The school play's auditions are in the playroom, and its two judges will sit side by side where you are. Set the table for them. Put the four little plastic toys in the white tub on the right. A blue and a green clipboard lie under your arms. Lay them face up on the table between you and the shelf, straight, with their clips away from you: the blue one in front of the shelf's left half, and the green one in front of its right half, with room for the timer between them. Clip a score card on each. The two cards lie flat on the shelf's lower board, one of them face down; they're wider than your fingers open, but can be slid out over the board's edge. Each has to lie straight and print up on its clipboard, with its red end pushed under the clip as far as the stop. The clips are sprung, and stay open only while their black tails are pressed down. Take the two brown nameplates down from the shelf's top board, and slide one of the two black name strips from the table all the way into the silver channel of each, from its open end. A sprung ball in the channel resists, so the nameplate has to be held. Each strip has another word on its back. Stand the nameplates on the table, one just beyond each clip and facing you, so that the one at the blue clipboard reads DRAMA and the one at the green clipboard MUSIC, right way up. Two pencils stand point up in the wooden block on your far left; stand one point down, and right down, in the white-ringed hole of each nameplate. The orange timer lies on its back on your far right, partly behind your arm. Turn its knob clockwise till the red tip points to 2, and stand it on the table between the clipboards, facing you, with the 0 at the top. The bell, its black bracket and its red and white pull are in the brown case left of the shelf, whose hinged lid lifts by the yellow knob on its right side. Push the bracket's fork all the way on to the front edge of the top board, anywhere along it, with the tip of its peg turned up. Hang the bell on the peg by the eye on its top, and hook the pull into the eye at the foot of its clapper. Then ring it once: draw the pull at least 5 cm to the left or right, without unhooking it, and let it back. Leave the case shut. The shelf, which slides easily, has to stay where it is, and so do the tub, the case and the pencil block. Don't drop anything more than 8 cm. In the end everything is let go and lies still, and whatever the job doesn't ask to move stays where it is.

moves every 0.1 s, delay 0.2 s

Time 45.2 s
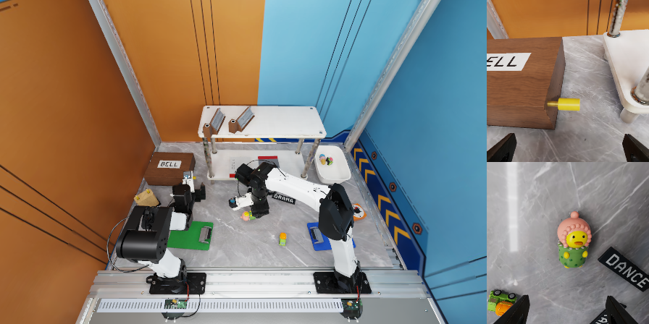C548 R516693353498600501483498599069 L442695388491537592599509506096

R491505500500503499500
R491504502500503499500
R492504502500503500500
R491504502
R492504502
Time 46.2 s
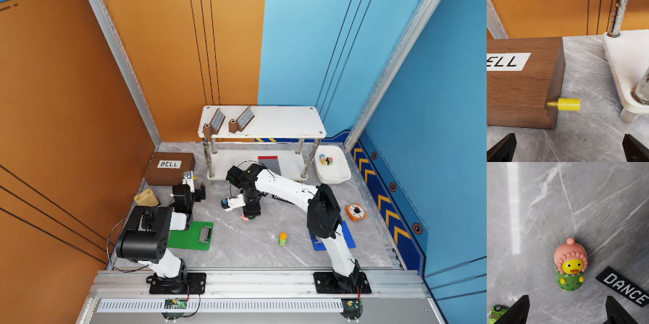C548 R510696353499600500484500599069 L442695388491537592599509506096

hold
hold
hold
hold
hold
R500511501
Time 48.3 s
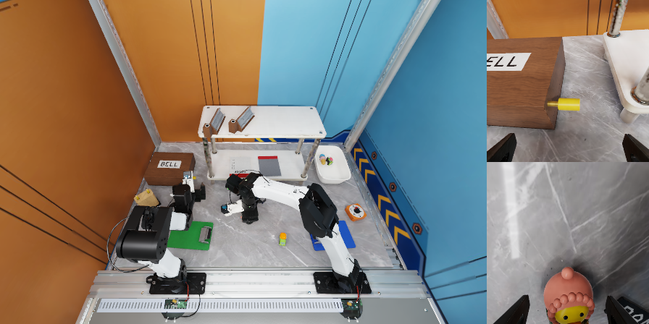C548 R509709353499600500487500599069 L442695388491537592599509506096

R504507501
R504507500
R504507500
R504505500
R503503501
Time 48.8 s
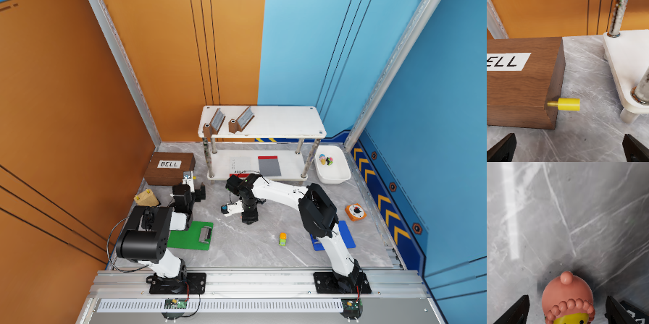C548 R509711353499600500487500599069 L442695388491537592599509506096

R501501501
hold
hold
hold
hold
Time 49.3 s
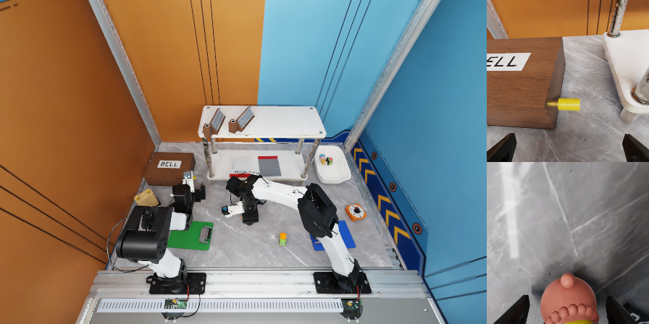C548 R510711353500600501487499599069 L442695388491537592599509506096

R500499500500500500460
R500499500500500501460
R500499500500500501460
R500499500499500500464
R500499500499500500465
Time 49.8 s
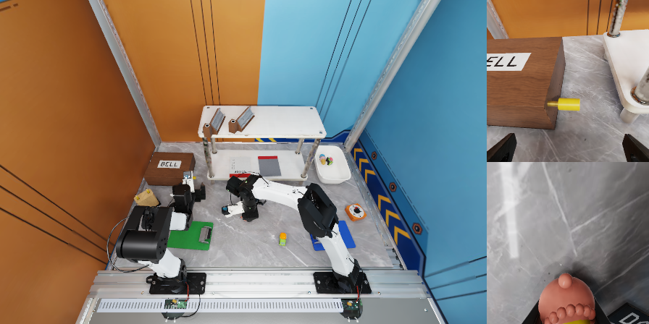C548 R510711353500600501487499599036 L442695388491537592599509506096

R500499500499500500465
R500499500499500500465
R501480500
R501461500
R508454501500502501490
R516455501501505502490
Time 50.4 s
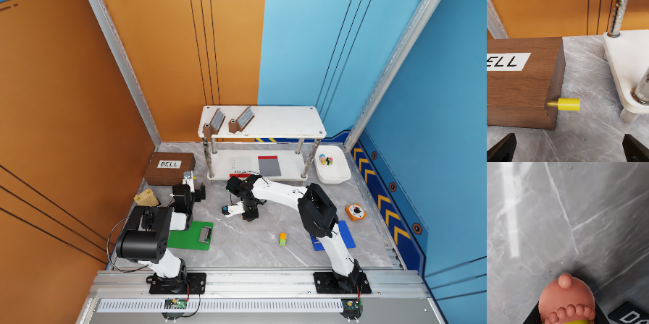C548 R510710353501600501487499599036 L442695388491537592599509506096

R532462499500509502490
R542463502501512503490
R546466503502514504490
R533473503502511504490
R530476502503511505490
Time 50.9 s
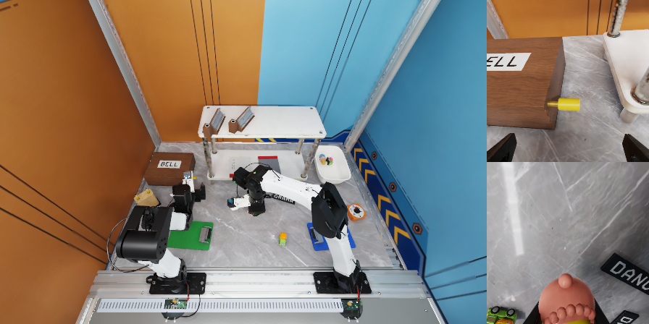C548 R519699354501600501495499600036 L442695388491537592599509506096

R531477502503512505490
R538476500503514506490
R529476503504511506490
R529476504505512506490
R530478504504512506490
